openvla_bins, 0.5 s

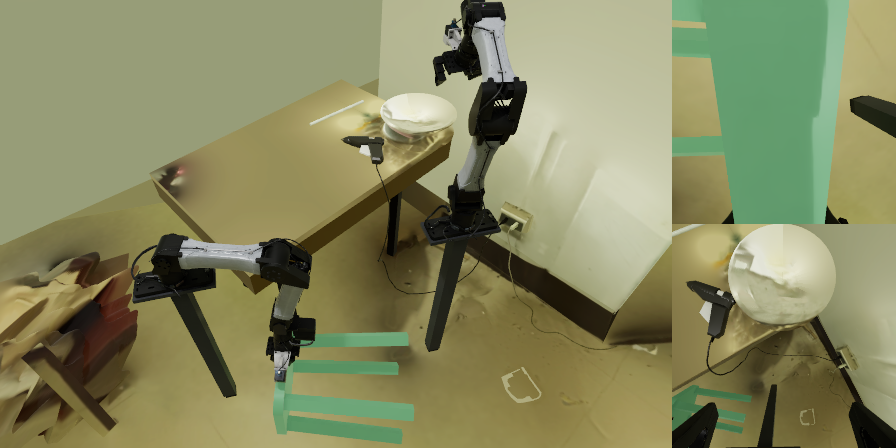R 332 -409 1225, -6 27 96, 97 -20 11, 95. L -167 448 1408, -4 78 62, -100 -5 0, 30. Camera 1610, -4 -70 -72

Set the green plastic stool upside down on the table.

128 128 128 128 128 128 255 127 121 115 132 133 118 0
